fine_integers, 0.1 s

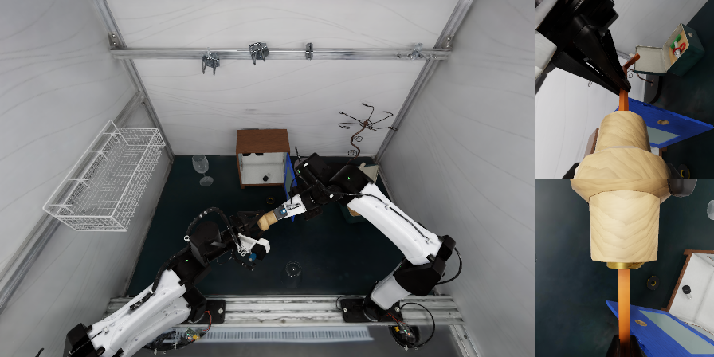R 246 -22 283, 24 43 -87, 81 41 42, 6. L 203 74 277, 56 -83 -8, -35 -15 -93, 54. Camera -130 65 883, 64 -1 -77, -1 -100 1
24582,-2232,28326,-15021,-26346,-7945,632,20328,7407,27734,-10312,19473,-20277,5362

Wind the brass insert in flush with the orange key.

24391,-2337,28504,-14958,-26359,-7917,0,20790,7124,28809,-4085,18444,-17619,1266
